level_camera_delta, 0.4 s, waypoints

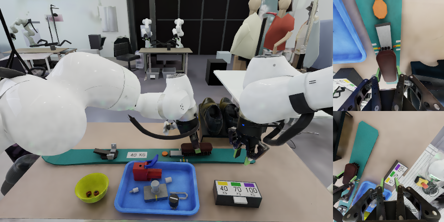R 260 438 480, 0 100 1, 52 0 -85, 32. L 136 528 650, 29 96 0, -1 0 100, 49. Camera 590, 0 47 88, 100 0 0

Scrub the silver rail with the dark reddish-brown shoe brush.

R500500500500500500499 L502489501501502500460
